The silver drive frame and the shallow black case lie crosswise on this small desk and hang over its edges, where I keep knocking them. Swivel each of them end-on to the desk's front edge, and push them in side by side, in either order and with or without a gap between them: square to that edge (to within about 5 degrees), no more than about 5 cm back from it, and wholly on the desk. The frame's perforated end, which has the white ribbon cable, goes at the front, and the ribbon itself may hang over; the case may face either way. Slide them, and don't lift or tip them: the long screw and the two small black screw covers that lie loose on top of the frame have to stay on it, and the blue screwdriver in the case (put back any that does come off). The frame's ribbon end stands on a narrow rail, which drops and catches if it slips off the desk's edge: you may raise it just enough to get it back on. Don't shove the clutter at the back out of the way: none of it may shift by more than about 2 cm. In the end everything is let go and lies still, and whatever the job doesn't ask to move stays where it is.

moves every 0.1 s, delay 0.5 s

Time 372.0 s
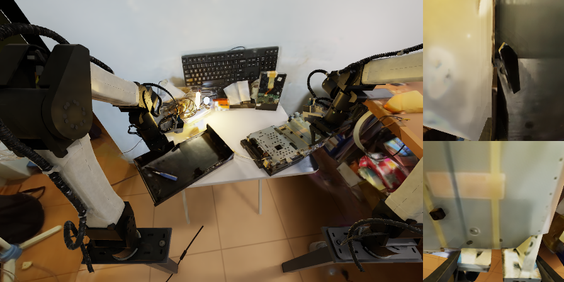C550 R598622357501600496588501547069 L449630349510599507560499420003

R478491531501473501500 L526496495503480500500
R475491528501472501500 L528495497503479500500
R475492525501472500500 L530496498503478499500
R476491522501472500500 L531496500503477499500
R479492520500471500500 L530495503504476499500
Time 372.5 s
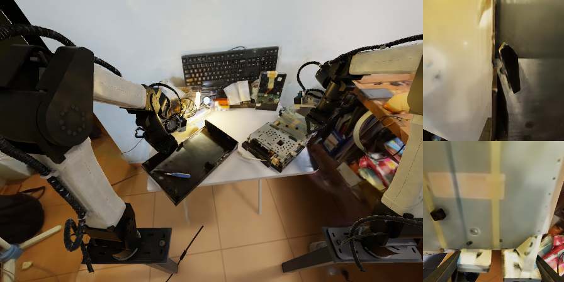C550 R597622370500600498575501566068 L455630348508599508573499432003

R481492519500471500500 L530495506504475499500
R484492518500470500500 L530495511504474499500
R486491516499470499500 L531495514504473499500
R486492514499470499500 L531496514504472499500
R486492513499471499500 L530496513504472500500
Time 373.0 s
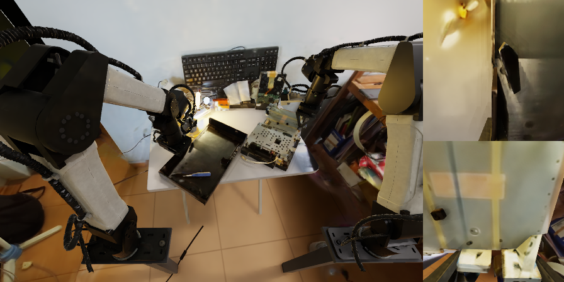C550 R588622382500600499551501586068 L469630344505600508587500450003

R489492506499478499500 L519496512504478500500
R490492504498480499500 L516496512504479500500
R490492502498481499500 L514496511504480500500
R490493503498482499500 L516496512504481500500
R491493499498485499500 L512497511504486501500
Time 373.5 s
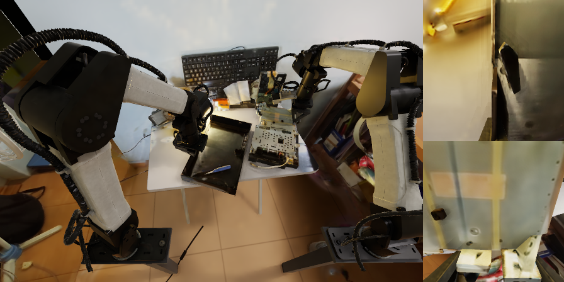C550 R583622390500600500525500597069 L482630345502600509597500474003

R491493499498487499500 L509497511504487501500
R491494498498488499500 L507497511504488501500
R491494499498488499500 L508497511504489501500
R491494498498489499500 L508498510504490501500
R491495498498489499500 L507498510504491501500
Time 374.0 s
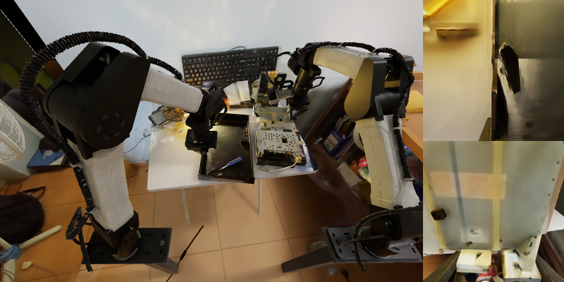C550 R580622393500600501510499599068 L489630346501600510600500492003

R492495498498490500500 L506498510504491501500
R492495498498490499500 L505498511504491501500
R493495497498491499500 L503498510503493501500
R494495496498492499500 L501498509503494501500
R494495495498494499500 L500498509503496501500
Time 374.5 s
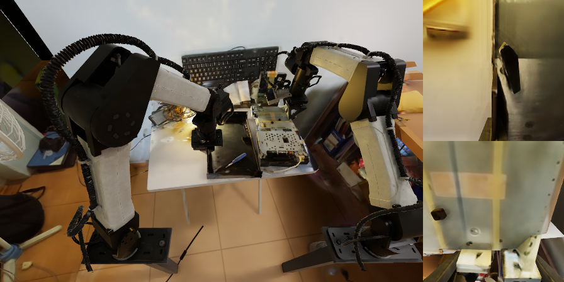C550 R579622395500600501503499600069 L493630347500600510600500503003

R495495495498494500500 L499498508503496501500
R495495495498494500500 L499498508503497501500
R495495495498495500500 L499498508503497501500
R497495495498497499500 L499498507503498501500
R500495494 L499498506503498501500
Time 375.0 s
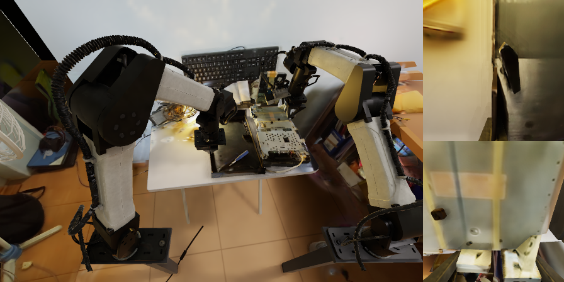C550 R578622396500600501498499600069 L495630347499600510600500508003

R502496494 L499498506503499501500
R503496494 L499499506503499501500
R503496495 L499499506503500501500
R503496495 L499499505503500501500
R503496495 L499499505
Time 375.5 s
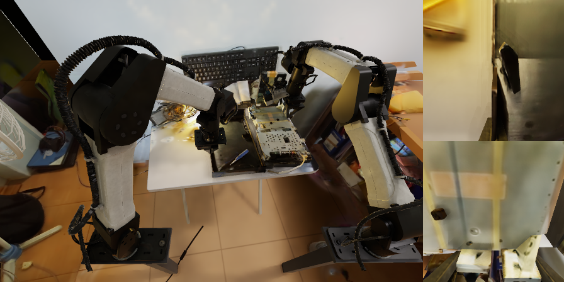C550 R576622396500600501493499600069 L495630348499600510599500511003

R502496495 L499499504
R503496495 L499499503
R502496495 L498500503
R502496495 L499500502
R502496495 L499500502
R502497495 L499500502
R501497496 L499500502
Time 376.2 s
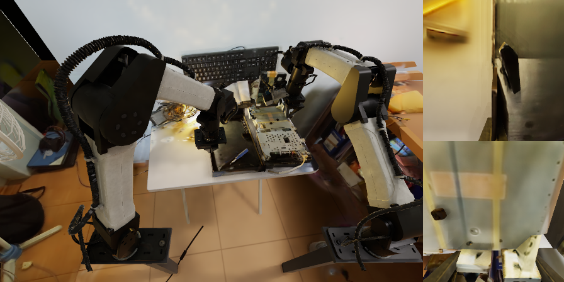C550 R576622396500600501493499600069 L495630348498599511599501511003

R501498496 L499500502
R501498496
R501498496
R501498496
R501498496
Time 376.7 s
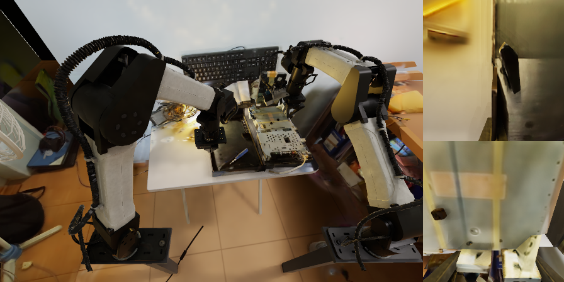C550 R576622396501600500493500600069 L495629349498599511599501511003

R501498496
R501498496
R500498496
R500498496
R500498496499500500514 L500500499500500500531
R501498496499500500512 L499500499499500500531
